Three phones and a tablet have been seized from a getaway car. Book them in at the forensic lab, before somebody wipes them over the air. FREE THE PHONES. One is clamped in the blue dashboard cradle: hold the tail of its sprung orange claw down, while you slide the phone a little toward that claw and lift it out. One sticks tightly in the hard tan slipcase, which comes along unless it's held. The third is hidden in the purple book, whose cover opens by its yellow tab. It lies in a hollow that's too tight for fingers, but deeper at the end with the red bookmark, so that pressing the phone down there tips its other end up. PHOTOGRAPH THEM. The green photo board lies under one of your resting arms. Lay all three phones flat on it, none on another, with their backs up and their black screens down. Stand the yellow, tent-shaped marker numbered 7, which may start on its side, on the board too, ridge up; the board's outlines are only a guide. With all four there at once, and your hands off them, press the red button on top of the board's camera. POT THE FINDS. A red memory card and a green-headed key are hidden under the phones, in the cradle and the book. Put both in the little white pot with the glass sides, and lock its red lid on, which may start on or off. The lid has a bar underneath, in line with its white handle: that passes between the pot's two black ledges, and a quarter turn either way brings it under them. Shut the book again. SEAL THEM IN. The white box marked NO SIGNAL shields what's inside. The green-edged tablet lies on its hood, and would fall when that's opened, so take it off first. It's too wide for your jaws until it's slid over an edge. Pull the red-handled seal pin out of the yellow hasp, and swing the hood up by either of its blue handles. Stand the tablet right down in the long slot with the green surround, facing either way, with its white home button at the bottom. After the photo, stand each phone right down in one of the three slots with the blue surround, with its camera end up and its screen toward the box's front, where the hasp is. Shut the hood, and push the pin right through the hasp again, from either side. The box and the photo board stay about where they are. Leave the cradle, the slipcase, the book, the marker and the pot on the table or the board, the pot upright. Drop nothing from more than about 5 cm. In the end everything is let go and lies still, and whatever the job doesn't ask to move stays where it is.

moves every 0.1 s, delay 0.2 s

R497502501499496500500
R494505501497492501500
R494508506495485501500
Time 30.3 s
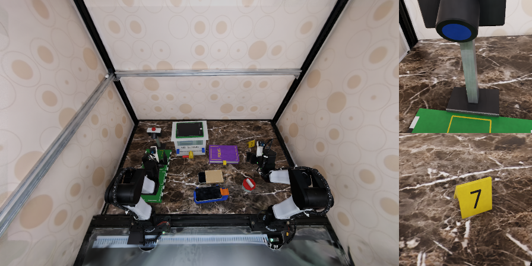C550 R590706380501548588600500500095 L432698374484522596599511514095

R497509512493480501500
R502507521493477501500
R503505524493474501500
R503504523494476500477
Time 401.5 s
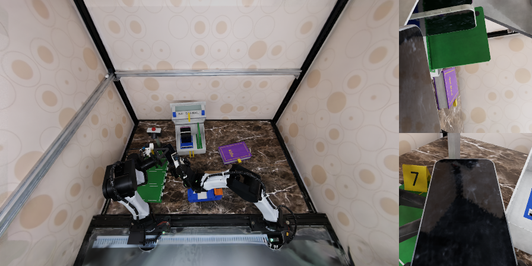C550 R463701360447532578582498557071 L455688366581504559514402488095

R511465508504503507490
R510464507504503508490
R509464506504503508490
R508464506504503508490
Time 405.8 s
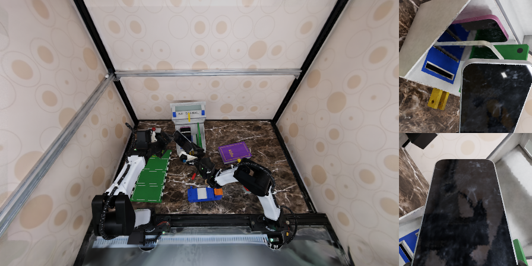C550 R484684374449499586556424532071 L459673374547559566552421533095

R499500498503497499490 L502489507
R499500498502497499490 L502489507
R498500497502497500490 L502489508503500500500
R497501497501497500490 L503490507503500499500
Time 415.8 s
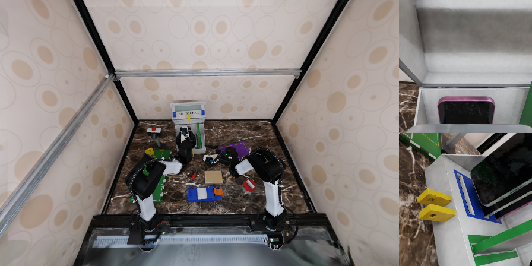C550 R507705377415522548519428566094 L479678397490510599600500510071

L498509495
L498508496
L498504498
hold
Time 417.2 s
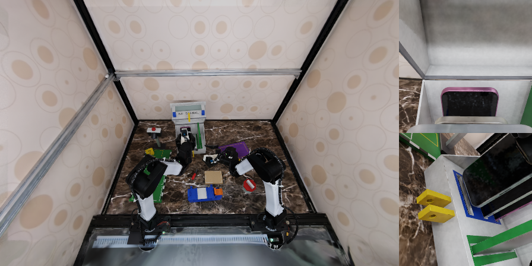C550 R507705377415521548519427566094 L478680396489510599599500511071

L499502499
L500503500
L500503501500500501500
L500503501
L500503501
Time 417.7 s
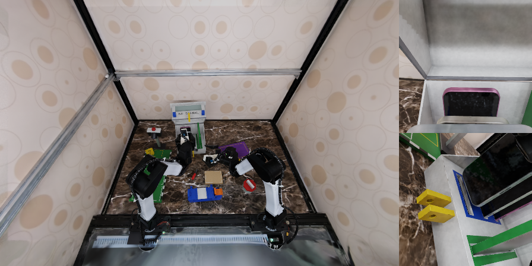C550 R507705377415521548519427566094 L478680395489509599599499511071

L500504501
L500505500
L500506500500500500500
L500506500
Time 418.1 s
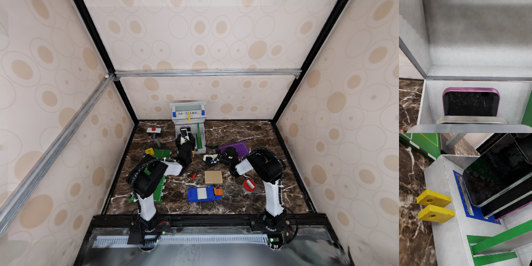C550 R507705377415521548519427566094 L478680395489509599599499511071

L500506500
L500507500502500500500
L499509499
L499510499
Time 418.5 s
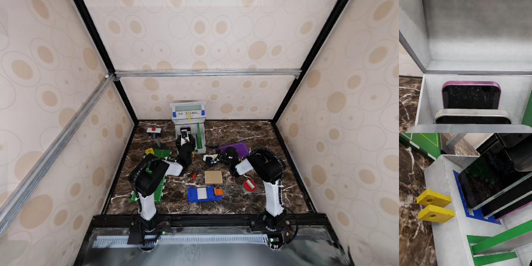C550 R507705377415521548519427566094 L478683395489509599599499511071

L500510500
L500511500
L500513500
L499512500
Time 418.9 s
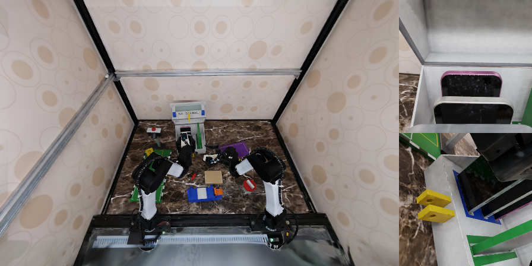C550 R507705377415521548519427566094 L478687395489508599599499511071

L499508500
L499506500500500500500
L499506500
L499506500499500501500
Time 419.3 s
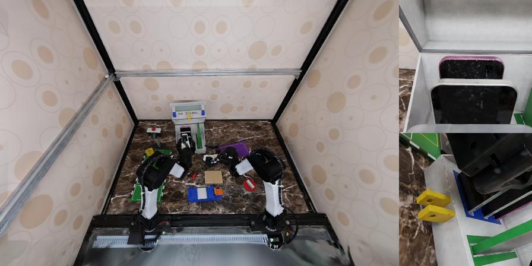C550 R507705377415521548519427566094 L478691395489508599599499511071

L499507500
L499508500
L499508500
L499508500497500502500
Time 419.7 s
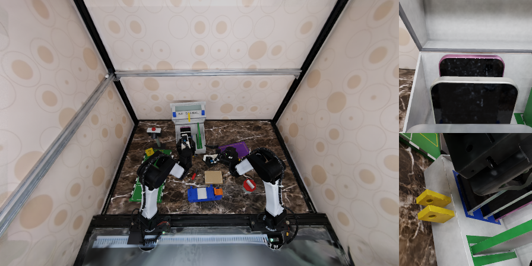C550 R507705377415521548519427566094 L478691395489508599599499511071

L499508500497500502500
L499508500497500502500
L500508501497500502500
L500507501496500502500
L500506501497500502500
L501505502497500502500
L501505502497500502500
L501504502497500502500
L501505502497500502500
L501505502497500502500
L501505502497500502500
L501505502497500502500
L501504502497500502500
L501504502497500501500
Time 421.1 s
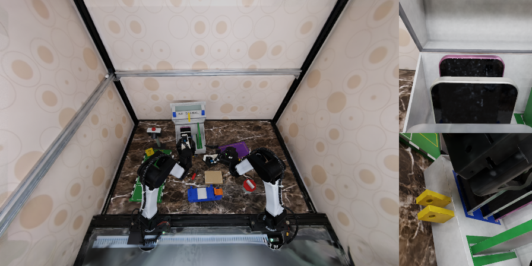C550 R507705377415521548519427566094 L478691395489507599599499511071

L500504501
L500504500
L500504499
L500504499
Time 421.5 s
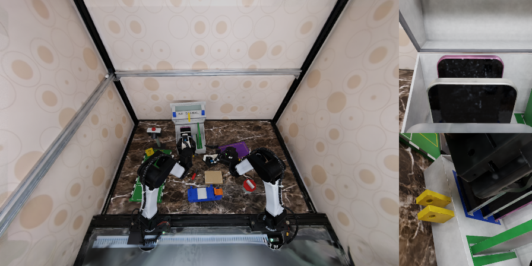C550 R507705377415521548519427566094 L478691396489508599599500511071

L500504499
L500504499
L499504499
L499504499499500500521
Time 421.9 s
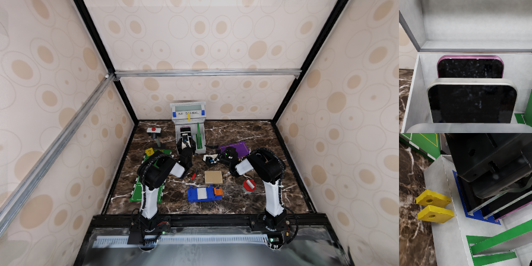C550 R507705377415521548519427566094 L478691396488508599599500512071

L499504499499500500521
L499500499501500500513
L500494500503500499500
L500492500504500499500
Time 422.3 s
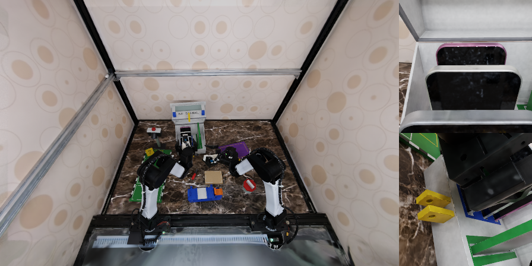C550 R507705377415521548519427566094 L478694395488513598599502512091

L500492500504500499500
L500493500504500499500
L500494500503500499500
L500496498
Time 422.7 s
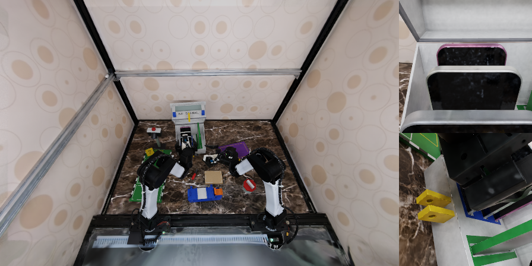C550 R507705377415521548519427566094 L478694395488512599599501512092

L499498497
L499499490500499501500
R501501501500501499500 L499497484500498501500
R501503502498504499500 L501497475499498501500
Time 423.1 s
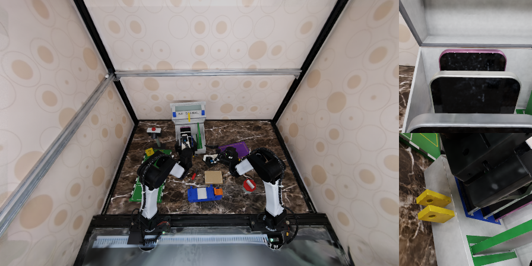C550 R507705377415521548519427566094 L477693395488510599599500512092

R502505502495506498500 L502493470499498501500
R503508501490511498500 L499487471497499502500
R503511499485516497500 L496487474494500504500
R501511496484516497500 L492486484492499504500
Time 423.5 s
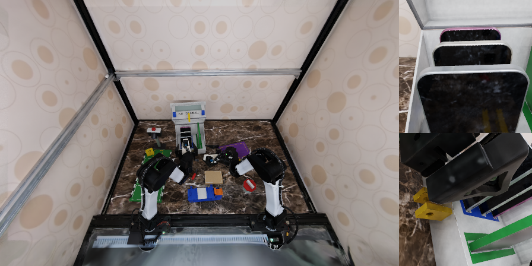C550 R508705378416522550521428566094 L479695387489513599599503510092

R500511494485515497500 L491487490492499504500
R502512496486514497500 L491489495491499504500
R504514496486514497500 L490490496491499504500
R502513493484516497500 L489479498491500503500
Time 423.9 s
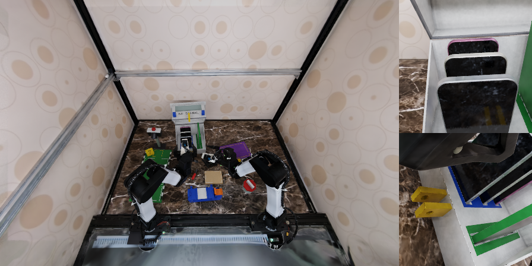C550 R508704377423529558529436571094 L477689382490516598599506509092

R501511490482517497500 L485466502491499502500
R500509491485514497500 L488467504493499500500
R502509492485516497491 L488465504492499500500
R502510492484517496491 L487471502489500501500
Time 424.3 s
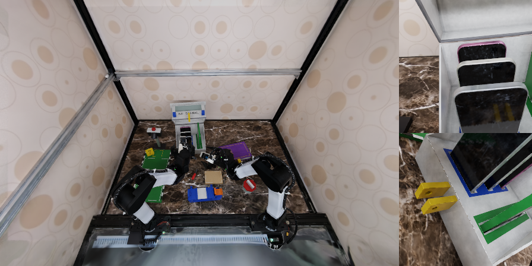C550 R507705374431537562538446575094 L474682381489522597599509509092

R501508494487515497482 L488478501490499502500
R498502494487515498482 L487469501491499500495
R499500494486517498482 L487467501489499500495
R498500495489515498482 L487471501490499500494
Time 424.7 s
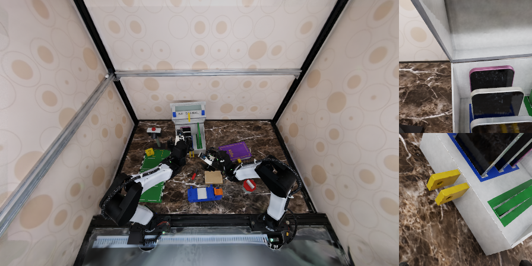C550 R508708370440548564547456576075 L471673383488528595599510509091

R498499493488516498482 L486466500490499499494
R499502492486517498482 L485466499487499498494
R500502494489514498487 L487473499489499499494
R499499493488515498494 L487470500488499497494
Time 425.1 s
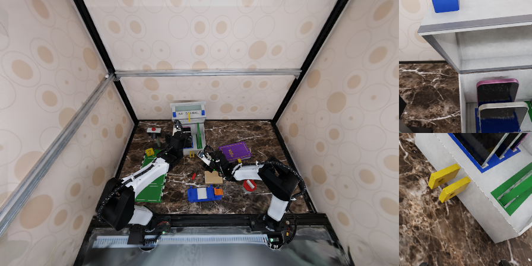C550 R507707368449556565557465574048 L468663385488535593599510509082

R500500491486517498500 L488476499484499498494
R498498489484519498500 L487472503481499497494
R498498486483520498500 L489473503480498496494
R500502485482521497500 L491486500477499497494
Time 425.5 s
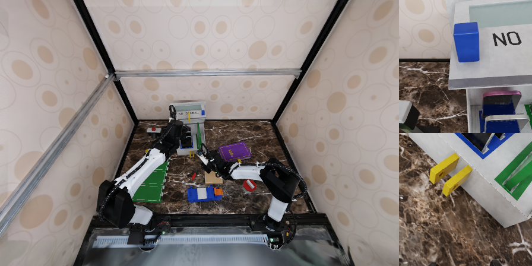C550 R506707365458564564567474570038 L465652388488543589599508509074

R502505484481522496500 L493495497474499497494
R503509483480522495500 L496499497476499496494
R504515482479522493500 L498498498479499496494
R506520480478521492500 L499497497485499496494
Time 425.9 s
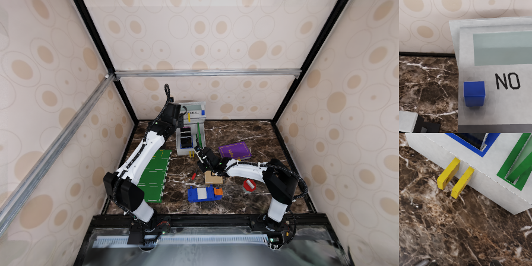C550 R502702362466572560579488560038 L464642394490557582600505509065

R506520479478521492500 L500495499490498496494
R506519479478521492500 L497495497494498497494
R504517478478520493500 L496494498498498498494
R503517477478519493500 L494495496499498499494
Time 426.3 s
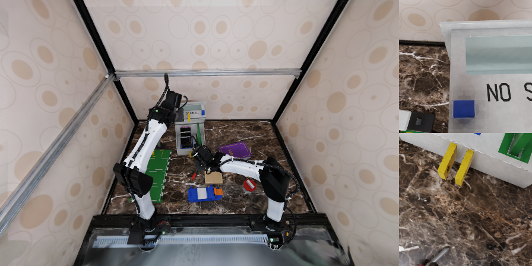C550 R500702359476583551590498544038 L466640397493566575600502508056

R503518475477519493500 L494495496499498499494
R503518475477519493500 L494495496499498499494
R503518474477519492500 L494495496499497499494
R503519474476519492500 L494495496
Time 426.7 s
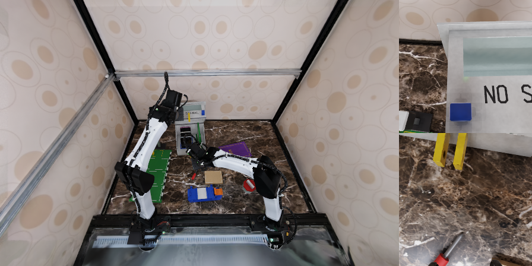C550 R498702356484591539597506525038 L467639398494566574600501508048

R503519473476518492500 L494495496
R504519473476518493500 L494496496
R506519473476518492500 L495498497
R506518475476519492500 L497500498
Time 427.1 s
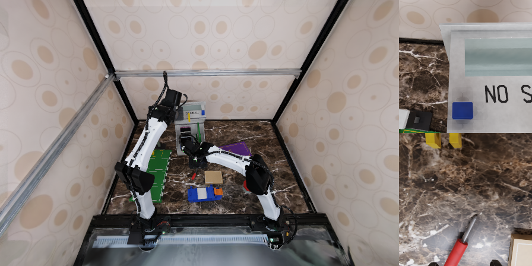C550 R495703353488596524599511505038 L466638397493567574600500509043

R505518475475519492500
R506519475475519492500
R508519477476518492500
R510517481481513492500 L499498501
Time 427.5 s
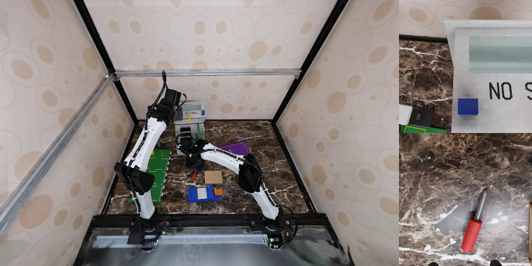C550 R491705348489599507598512485038 L465638396493568573599500510043

R509516483483511492500
R507516484484510493500
R507515487486508493500
R509517490489506493500
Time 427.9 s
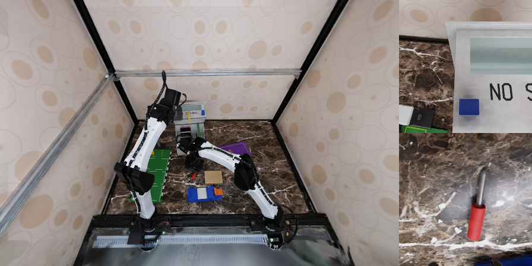C550 R490706346488599494595510470038 L465638396492567574599500510043

R509516493491504492500
R509515494493502493500
R509515495495500493500
R511515493495500492500
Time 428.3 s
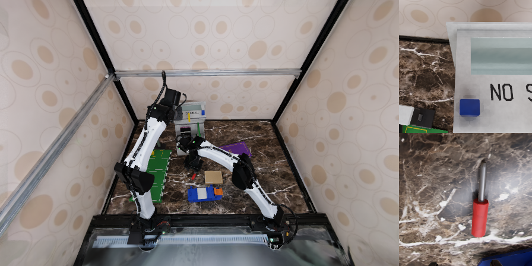C550 R488707345487599490592509463038 L465638396492567574599500511043

R511514493495499492500
R512515493495499492500
R511514493495499492500
R511513494496499493500
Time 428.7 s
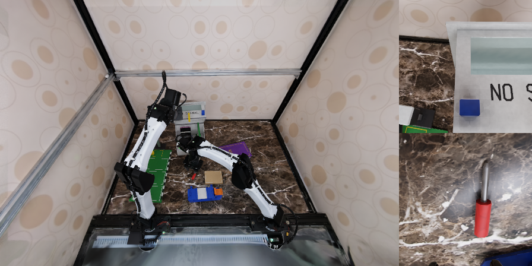C550 R488707345487599489592508462038 L465638396492567574599500511043

R508508495497499495500
R505501497498499497500
R503499498
hold
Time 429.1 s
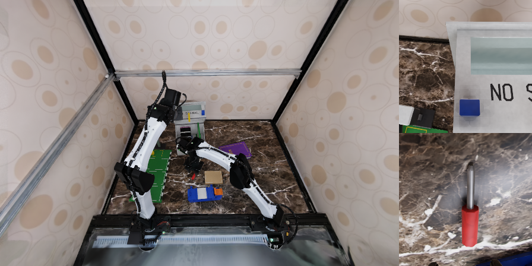C550 R490711344492599485592502462038 L465638396492567574599500511043

hold
hold
hold
hold
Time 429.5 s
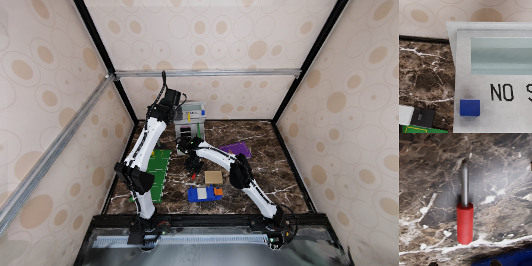C550 R491710343493599484593500462038 L465638396492567574599500511043

R496503503502500502500
R493505506504500503500
R492513506506501503500
R493520504507501502500
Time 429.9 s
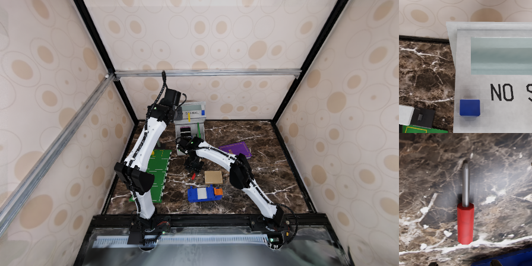C550 R491711344493599485593501463038 L465638396492567574599500511043

R495522499506501500500
R493517499506501501500
R493510498505501502500
R494508495504500502500 L501500501
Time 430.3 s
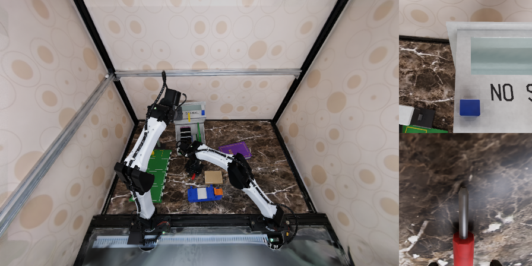C550 R491719344495599486593500462038 L465638396492567574599500511043

R496505495503500501500 L501500503502501500495
R496501496503501501500 L502500506502501500495
R497501496 L501505511502501500495
R498501495 L500511515
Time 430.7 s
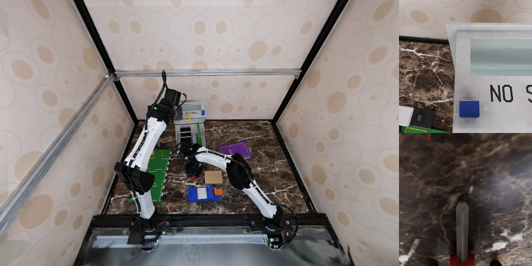C550 R491723343495599487593500463038 L465638397492567574599500511040

R498501495 L500518518
R498501495 L500524519
R498501495 L501524514498502501500
R498501495 L501520510497502501500
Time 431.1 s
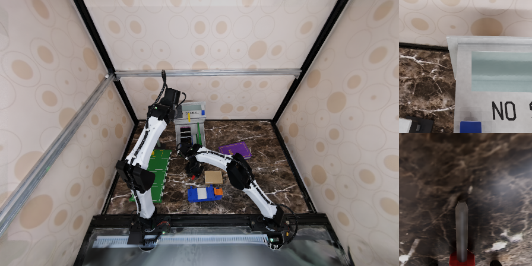C550 R491723343494599487593500462038 L464639401492565576599499512037

R498501495501500499495 L502514506498502500500
R498501496501500499495 L503511503498502500500
R497501496500500500494 L503508501
R498501498500500500494 L503508500498502500500
